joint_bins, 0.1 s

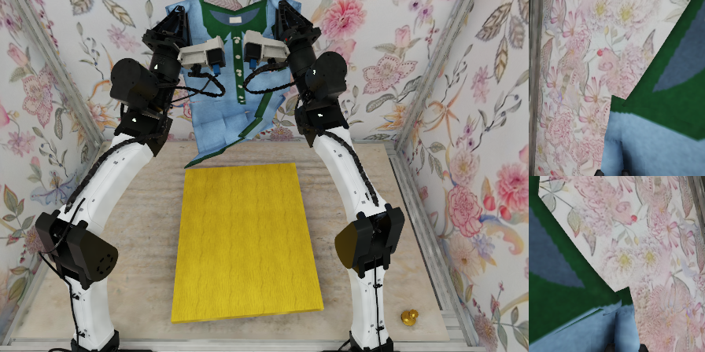R joints 20 121 136 23 -6 -85, 534 -99 604, 71 36 60, -53 -28 80, 12. L joints -22 114 125 25 -3 94, 515 103 601, 77 -25 59, 57 -14 -81, 9. Camera -133 -64 877, 64 0 -77, 0 -100 0

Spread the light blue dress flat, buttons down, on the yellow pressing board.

128 128 128 130 129 127 21 128 128 128 128 128 128 17
